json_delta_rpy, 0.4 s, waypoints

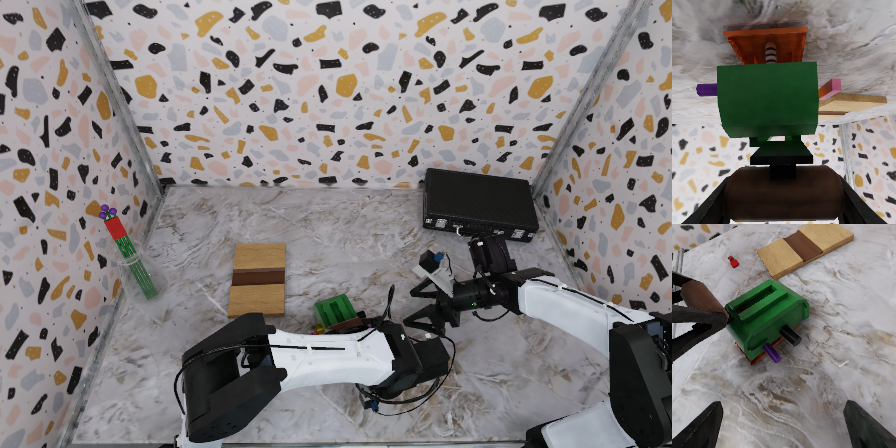R 281 -103 123, 14 81 -57, 91 -33 -25, 87. L 229 40 122, 72 29 -63, -35 94 3, 72. Camera -136 88 848, 66 -4 -75, -2 -100 3

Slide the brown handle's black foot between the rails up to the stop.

{"right": {"position": {"x": 0.7, "y": -0.5, "z": 0.8}, "rotation": {"roll": -0.1, "pitch": 0.2, "yaw": -0.3}, "grip": 0.88}, "left": {"position": {"x": 2.2, "y": -6.2, "z": -0.8}, "rotation": {"roll": -1.0, "pitch": -0.2, "yaw": -0.1}, "grip": 0.32}}
